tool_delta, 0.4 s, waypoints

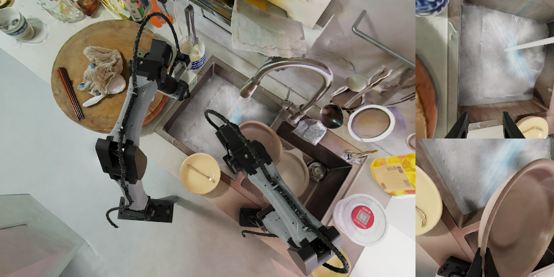R 111 799 105, 9 98 16, 82 -16 55, 5. L -90 792 332, 38 92 10, 83 -29 -48, 40. Camera 952, 0 98 20, 100 0 0

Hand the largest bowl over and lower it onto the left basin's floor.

R555491519500516451495 L523557560475478488499
